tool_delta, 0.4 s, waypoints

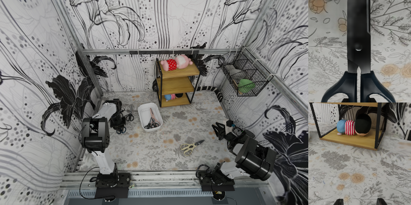R 417 760 427, -49 16 86, 87 2 49, 35. L -241 809 424, 6 99 -13, 97 -3 23, 16. Camera 893, 0 77 64, 100 1 0

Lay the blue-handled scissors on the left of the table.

R500500500500500500501 L494363525504512520484
